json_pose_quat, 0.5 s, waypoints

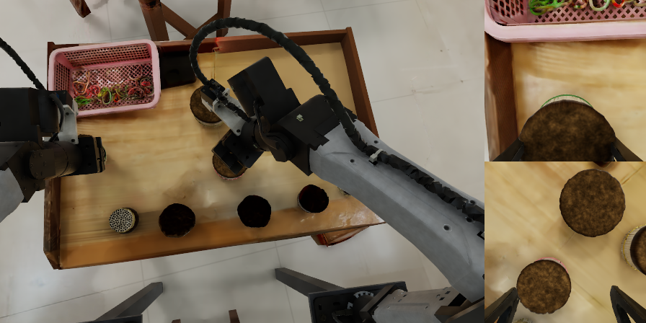R 355 -39 99, 31 27 -91, 70 -71 2, 91. L 356 262 49, 35 1 -94, 3 -100 0, 63. Camera 159 21 636, 26 -12 -96, -10 -99 10
{"right": {"position": [0.355, -0.039, 0.099], "rotation": [0.068, -0.904, -0.374, -0.197], "gripper": 0.091}, "left": {"position": [0.356, 0.262, 0.049], "rotation": [0.004, -0.984, -0.016, -0.176], "gripper": 0.063}}

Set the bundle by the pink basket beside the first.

{"right": {"position": [0.389, -0.065, 0.098], "rotation": [0.065, -0.909, -0.367, -0.188], "gripper": 0.092}, "left": {"position": [0.350, 0.211, 0.094], "rotation": [-0.017, -0.976, 0.118, -0.182], "gripper": 0.044}}
